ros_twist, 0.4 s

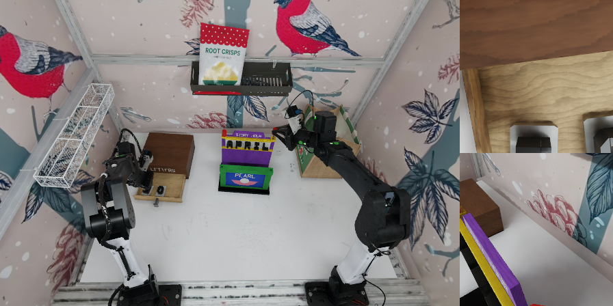R 497 -133 278, 61 72 -33, 76 -65 -2, 17. L 411 389 58, 29 -5 -96, -20 -98 -1, 36. Camera -128 72 919, 63 -3 -78, -2 -100 2

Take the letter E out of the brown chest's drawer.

right_twist: {linear: {x: 0.005, y: 0.001, z: 0.012}, angular: {x: 0.00, y: 0.01, z: 0.00}}
right_gripper: {position: 0.000}
left_twist: {linear: {x: 0.002, y: -0.001, z: -0.030}, angular: {x: -0.01, y: 0.00, z: 0.01}}
left_gripper: {position: 0.035}
